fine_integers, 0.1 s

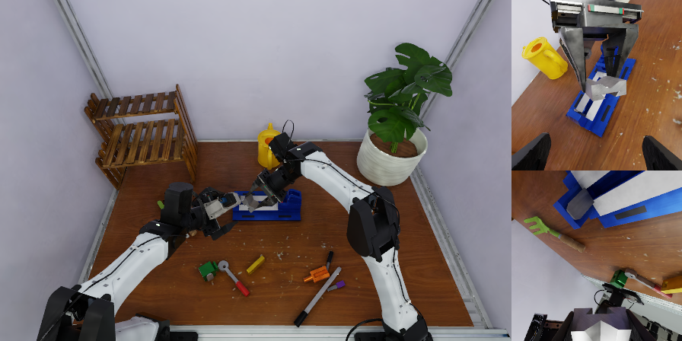R 372 62 137, -20 71 -68, -57 -65 -51, 44. L 324 134 163, 55 -65 -52, -83 -43 -35, 87. Camera -108 43 882, 63 1 -78, 0 -100 -1
37188,6155,13727,-22955,6244,5338,4375,32447,13375,16277,20507,-15370,14023,8665

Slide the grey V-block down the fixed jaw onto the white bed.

38228,6841,14883,-21703,6699,5782,0,33659,12676,17346,21346,-15132,15812,7890
